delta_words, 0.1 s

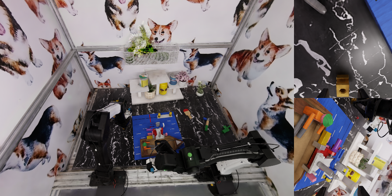R 52 668 262, -40 58 71, -51 -78 35, 33. L -186 833 462, 1 100 -1, 89 -1 -46, 35. Camera 863, -1 75 66, 100 2 0

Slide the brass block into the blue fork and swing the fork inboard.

R right 0 open 1 L right 1 down 12 away 1 ccw 1 close 1
